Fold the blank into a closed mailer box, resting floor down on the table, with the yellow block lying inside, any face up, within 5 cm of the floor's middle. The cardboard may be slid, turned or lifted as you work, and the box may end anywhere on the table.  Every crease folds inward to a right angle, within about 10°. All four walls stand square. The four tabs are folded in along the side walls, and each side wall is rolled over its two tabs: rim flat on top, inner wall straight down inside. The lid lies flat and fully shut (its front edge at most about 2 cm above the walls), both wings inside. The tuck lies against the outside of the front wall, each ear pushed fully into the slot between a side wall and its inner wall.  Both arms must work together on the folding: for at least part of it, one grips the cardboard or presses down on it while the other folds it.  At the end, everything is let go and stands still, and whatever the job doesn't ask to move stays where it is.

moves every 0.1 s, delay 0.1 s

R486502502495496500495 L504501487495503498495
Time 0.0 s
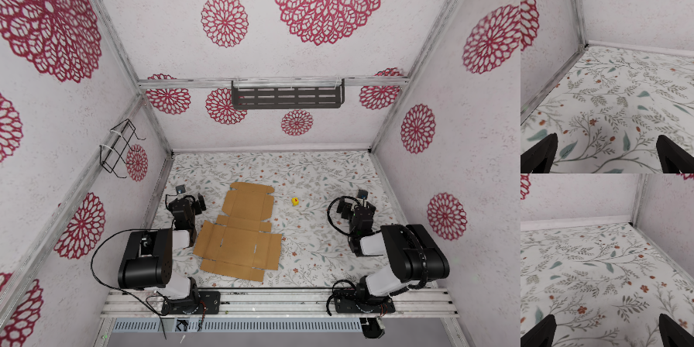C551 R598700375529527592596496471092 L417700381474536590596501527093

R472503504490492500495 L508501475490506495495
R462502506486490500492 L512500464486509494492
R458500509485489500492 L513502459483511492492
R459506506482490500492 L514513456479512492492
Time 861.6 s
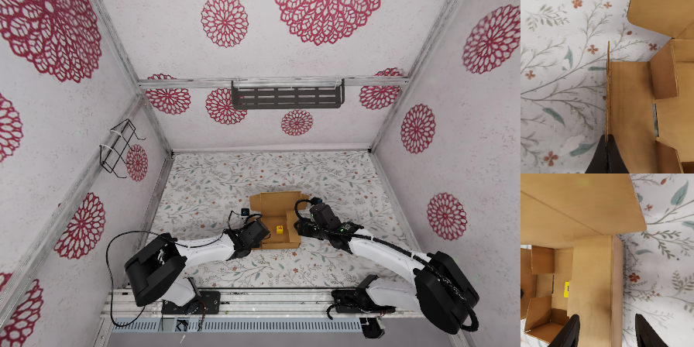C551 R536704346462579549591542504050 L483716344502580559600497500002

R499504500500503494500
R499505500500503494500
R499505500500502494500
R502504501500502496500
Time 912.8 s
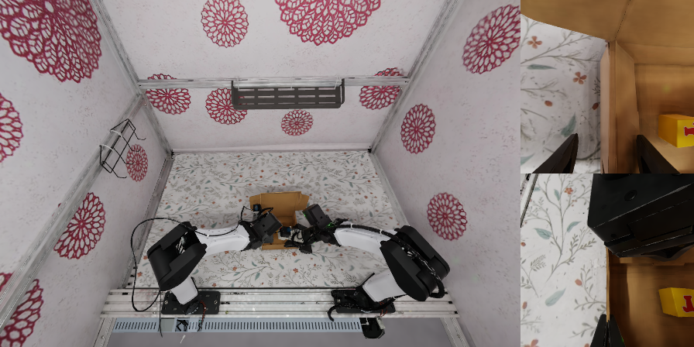C551 R520713329429570499498500600002 L498718346511586551599487501055

L495503498
L497503498
L497503499
L497503499
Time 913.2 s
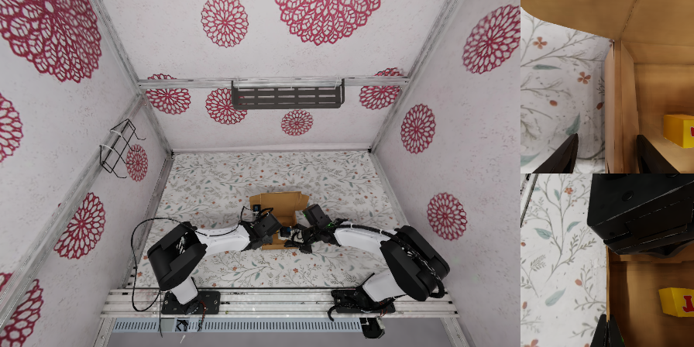C551 R520713329429570499498500600002 L497718346509585551599489501055

L498502499
L498502499
L498502499
L498502499
L498502499
L498502499
L498502499
L498502499
L498502499
L500502499499500498495
L501502499499500497495
L503503499499500495492
L505503498499501493492
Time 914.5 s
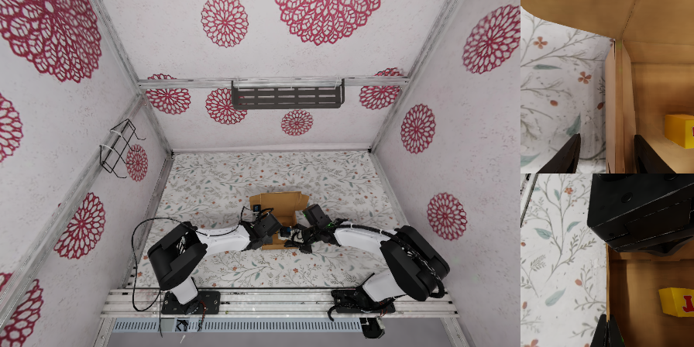C551 R520713329429570499498500600002 L497718346509586551599489501050

L506503498499501492492
L507501498500501492492
L508499499500500491492
L508497500500500490492
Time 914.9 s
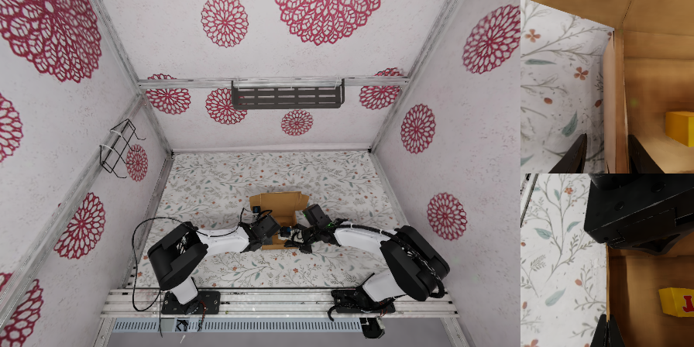C551 R520713329429570499498500600002 L498720345512586551599487500038

L508496500500500491492
L507495501500500492492
L507494501500499492492
L506494501500499492492
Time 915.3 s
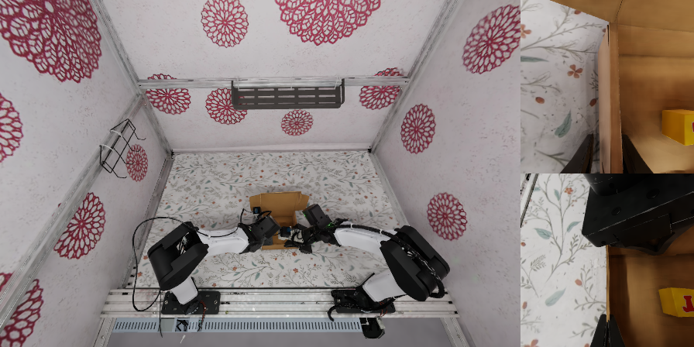C551 R520713329429570499498500600002 L499720345515585550599484499026

L505495501500499493493
L504495501500499494500
L503495501500499494500
L503494501500499494500
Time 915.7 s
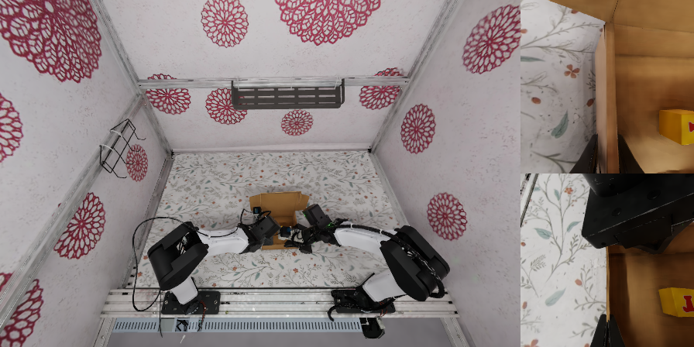C551 R520713329429570499498500600002 L500720345516585550598482499018

L503494501500499494500
L504494501500499494500
L504494501500499494500
L503494501500499494500
L503494501500499494500
L504494501500499494500
L504494501500499494500
L503494501500499494500
L503494501500499494500
R500500500500500500520 L503495501500499496500
R500500500500500500520 L502497501500499497500
R500500500500500500513 L502498501500499499500
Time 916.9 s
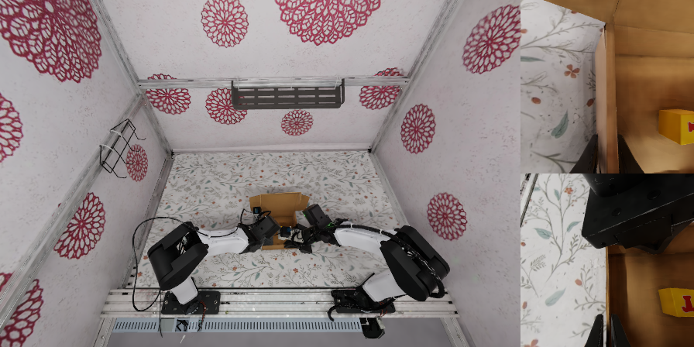C551 R520713329429570499498500600015 L500720345516585550598482499018

L501499501500499501500
R503496500
R506492500 L501498502
R508488499 L501497502
